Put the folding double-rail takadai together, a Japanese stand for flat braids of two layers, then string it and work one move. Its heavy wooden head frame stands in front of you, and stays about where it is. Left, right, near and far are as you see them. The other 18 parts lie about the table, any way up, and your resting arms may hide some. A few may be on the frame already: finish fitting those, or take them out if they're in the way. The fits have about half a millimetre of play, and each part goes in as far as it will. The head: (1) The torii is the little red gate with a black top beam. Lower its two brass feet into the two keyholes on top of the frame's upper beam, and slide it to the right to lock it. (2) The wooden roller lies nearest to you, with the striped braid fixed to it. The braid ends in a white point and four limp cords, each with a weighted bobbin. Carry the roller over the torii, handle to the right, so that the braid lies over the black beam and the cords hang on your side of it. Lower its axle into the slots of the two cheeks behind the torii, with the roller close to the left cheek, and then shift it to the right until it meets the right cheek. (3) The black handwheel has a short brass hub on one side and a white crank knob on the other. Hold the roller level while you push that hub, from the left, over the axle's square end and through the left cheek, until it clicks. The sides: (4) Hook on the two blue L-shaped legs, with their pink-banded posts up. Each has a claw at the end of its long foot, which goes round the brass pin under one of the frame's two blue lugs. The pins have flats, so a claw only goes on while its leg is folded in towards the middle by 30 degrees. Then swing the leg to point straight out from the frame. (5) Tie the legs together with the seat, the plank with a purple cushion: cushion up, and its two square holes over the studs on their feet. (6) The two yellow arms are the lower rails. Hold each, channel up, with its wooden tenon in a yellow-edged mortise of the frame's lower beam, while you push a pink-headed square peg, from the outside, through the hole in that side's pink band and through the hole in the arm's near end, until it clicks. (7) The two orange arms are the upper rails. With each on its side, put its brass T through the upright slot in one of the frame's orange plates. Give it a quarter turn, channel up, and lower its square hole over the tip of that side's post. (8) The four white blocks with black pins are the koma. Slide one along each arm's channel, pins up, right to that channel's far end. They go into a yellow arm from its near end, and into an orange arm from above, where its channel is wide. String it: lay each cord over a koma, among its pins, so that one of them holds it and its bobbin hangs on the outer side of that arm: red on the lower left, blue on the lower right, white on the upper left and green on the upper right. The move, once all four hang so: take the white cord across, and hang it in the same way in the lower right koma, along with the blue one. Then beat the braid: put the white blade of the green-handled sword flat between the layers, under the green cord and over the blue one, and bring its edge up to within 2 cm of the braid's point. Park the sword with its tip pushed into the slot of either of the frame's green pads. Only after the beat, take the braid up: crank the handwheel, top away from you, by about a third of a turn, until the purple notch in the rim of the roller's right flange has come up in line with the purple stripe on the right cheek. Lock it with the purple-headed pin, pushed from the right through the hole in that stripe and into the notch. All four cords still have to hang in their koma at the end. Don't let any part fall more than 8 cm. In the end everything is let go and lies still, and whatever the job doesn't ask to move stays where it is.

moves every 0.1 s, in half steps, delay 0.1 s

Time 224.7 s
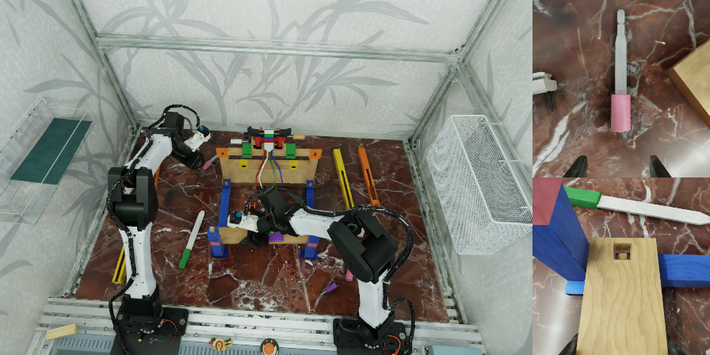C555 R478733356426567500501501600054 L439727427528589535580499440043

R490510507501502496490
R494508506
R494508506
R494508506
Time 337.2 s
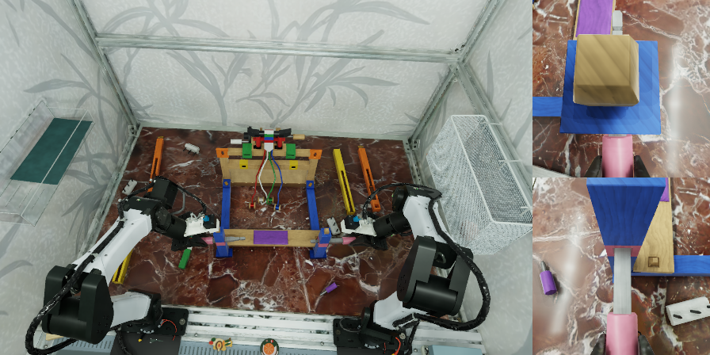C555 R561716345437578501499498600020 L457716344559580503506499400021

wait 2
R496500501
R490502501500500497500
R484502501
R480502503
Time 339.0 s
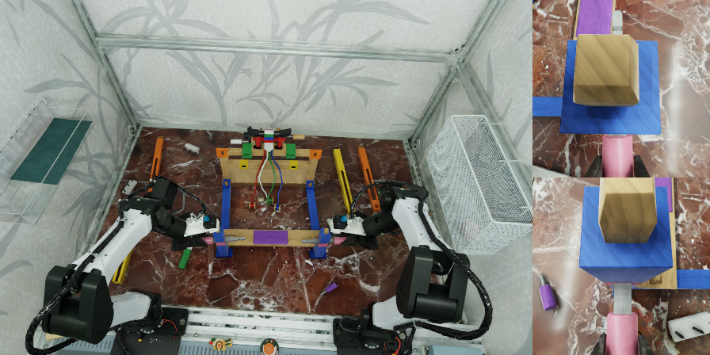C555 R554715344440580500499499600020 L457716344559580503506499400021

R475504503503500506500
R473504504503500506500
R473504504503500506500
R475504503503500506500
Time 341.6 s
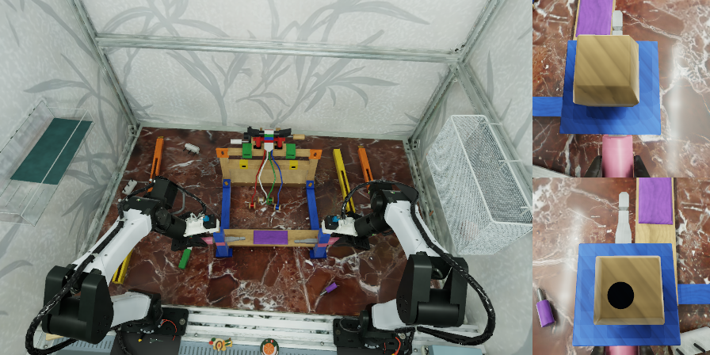C555 R549715344441581501499499600020 L457716344559580503506499400021

L497494492
L497494492
L497494492
L497494492
L497494492
L497494492
L497494492
L500496492
L500496492
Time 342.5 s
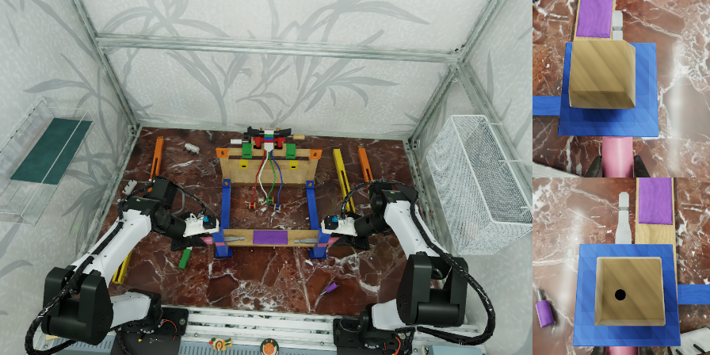C555 R549715344441581501499498600020 L457716344559581503506500400021

L501496493
L501496493
L501496493
L501496493
L501496493
L501496493
L501496493
L503496494
L503496494
L503496494
L503498494
L503496494
L503498494
L503498494
L503496494
L503498494
L503498494
R497500500 L503498494
R494500500 L503498497
R494500500 L503498497
R492500500 L504500499
R490500499 L503500497
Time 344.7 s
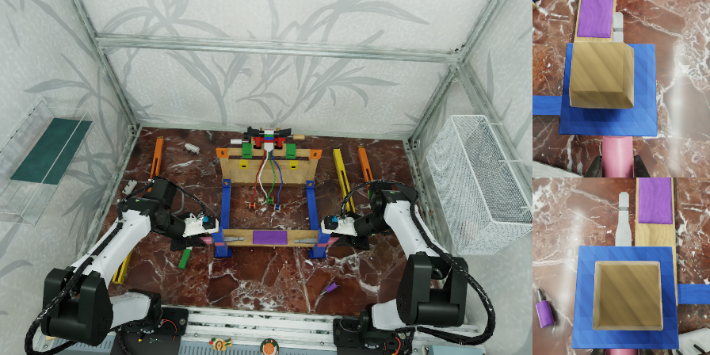C555 R549715344441581500499499600020 L457716344559581504506500400021

R487500499 L504500499
R487500499 L504500499
R486500497 L504500499
R487500499 L504500499
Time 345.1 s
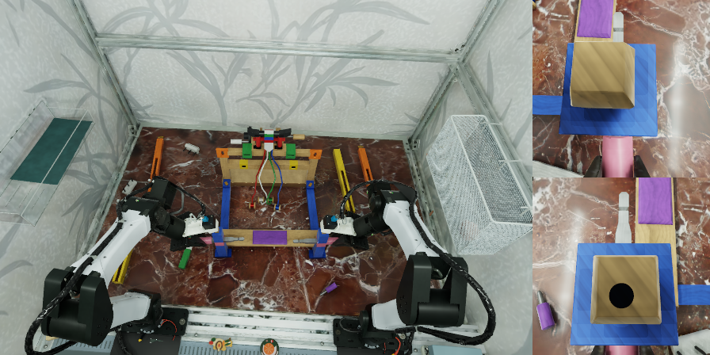C555 R548715344441581500500499600020 L457716344559581504506500400021

R487500499 L504500499
R489500500 L504500499
R489500500 L504500499
R490500499 L506500497
R489500500 L504500499
R489500500 L504500499
R490500499 L504500499
R490500499 L506500497
R489500500 L506500497
R490500499 L504500499
R490500499 L504500499
R490500499 L504500499
R490500499 L504500499
R489500500 L504500499
R490500499 L504500499
R490500499 L504500499
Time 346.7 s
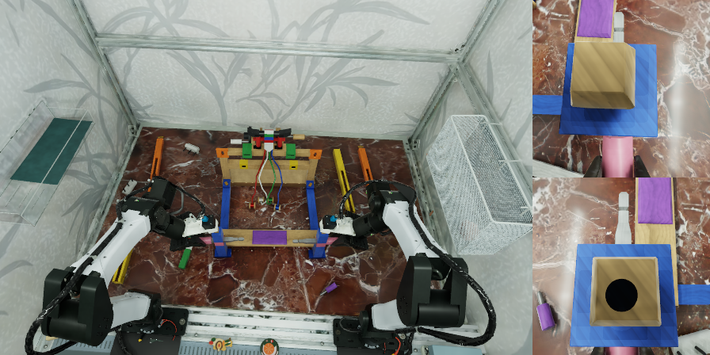C555 R548715344441581501500499600020 L456716344559581504506500400021

R490500499 L504500499
R490500499 L504500499
R490500499
R490500499 L503500497
R490500499
R490500499
R490500499
R490500499
R490500499 L503500500499500499514
R490500499 L503500500499500499510
R490500499
R496500499 L496502507
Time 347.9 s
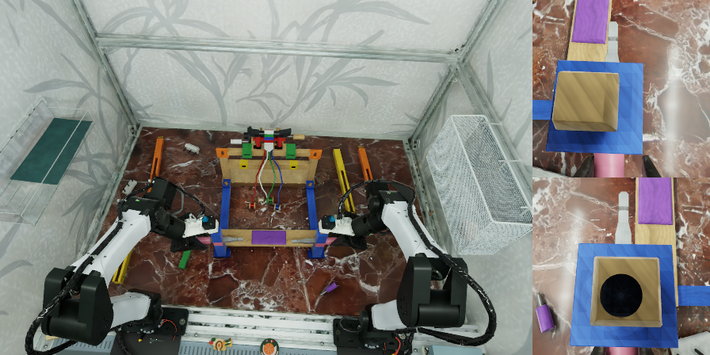C555 R547715344441581501500499600020 L457715343560580502506498400032

R496500499 L496502507
R496500499 L496502507
R496500499 L496502507
R496500499 L496502507
R496500499 L496502507
R496500499 L496502507
L496502507
L497502506
L497502506
L496502504
L494502506
L494502506
L494502506
L494502506
L494502506
L496502504
L496502504
L496502504
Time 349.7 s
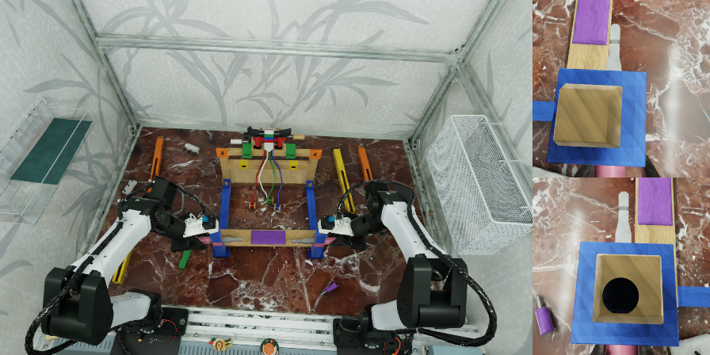C555 R547715344441581501500499600020 L457716343560580502506498400031

L496502504
L496502504
L497500503
L497500503
L497502503
L496502504
L496500504
L496502504
L497502503
L497502503
L497502503
L482500507
L468498510
L459498510
L463494509
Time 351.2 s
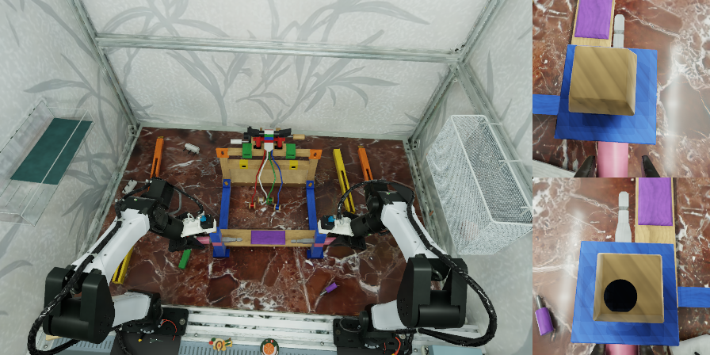C555 R547715344441581501500499600020 L454716344559581502508497400031

L473490507504506501500
L484490504503506500500
L486490503503506500500
L484490504
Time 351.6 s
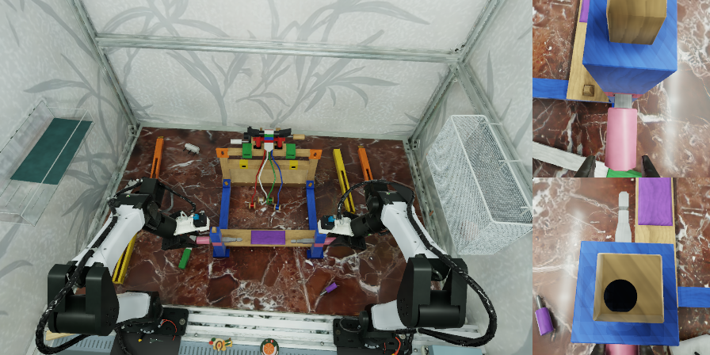C555 R547715344441581501500499600020 L450716345559581502507497400031

L482490504
L482490507
L482490504
L489492503503504497469
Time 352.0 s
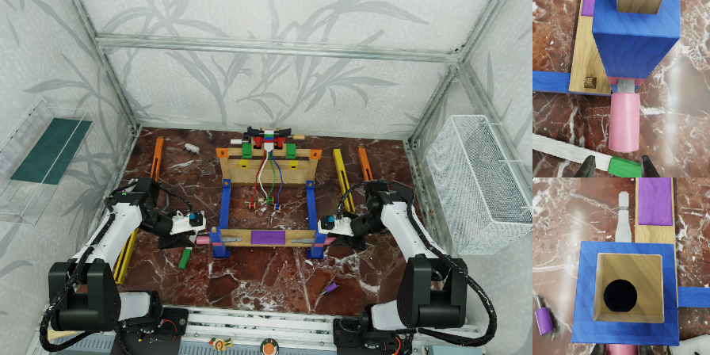C555 R547715344441581501500499600020 L447716345558581502507497400031

L494492503503504497469
L500492500503504497488
L501492501
L501490501
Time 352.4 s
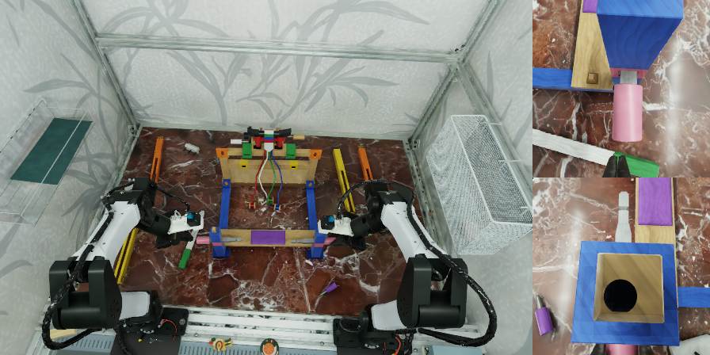C555 R547715344441581501499499600020 L446716346558581502506498400000

L501490501
L501490501
L501490501
L500490503
L500492503
L501494501
